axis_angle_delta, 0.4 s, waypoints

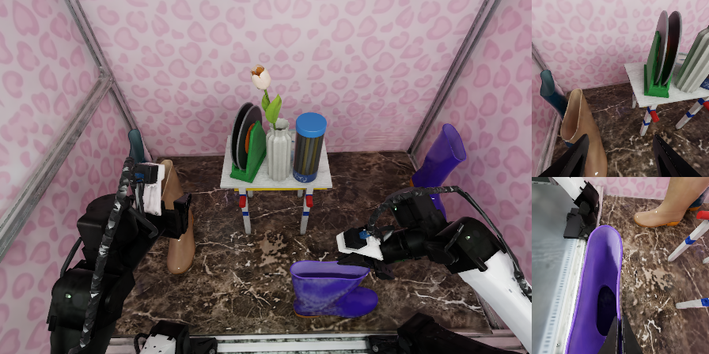R 130 -106 296, 4 77 -64, 100 0 6, 3. L 230 255 416, 92 -20 -34, -21 -98 0, 63. Camera -119 55 892, 64 1 -77, -1 -100 -2

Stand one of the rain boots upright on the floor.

right position: 0.2 0.1 -1.3; rotation: 0.94 -0.02 -0.34 0.6; gripper: 0.0
left position: 0.0 0.0 0.0; rotation: 0.59 0.79 0.17 0.8; gripper: 6.4
